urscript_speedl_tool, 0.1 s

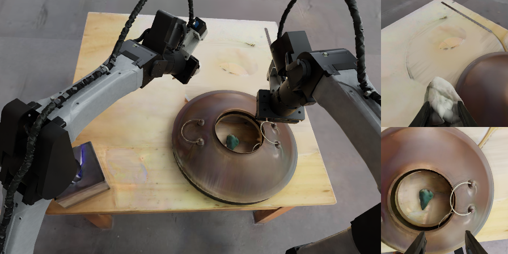R 240 533 350, 2 97 24, 100 -1 -4, 47. L 49 535 512, 50 64 59, 75 2 -66, 33. Camera 704, 8 86 50, 100 -9 0

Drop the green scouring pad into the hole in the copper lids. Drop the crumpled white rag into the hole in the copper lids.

speedl(in_tool([-0.005, -0.001, -0.004, 0.00, 0.00, 0.00]), a=5) # right
rq_move(124) # right
speedl(in_tool([0.000, 0.000, 0.000, 0.00, 0.00, 0.00]), a=5) # left
rq_move(172) # left
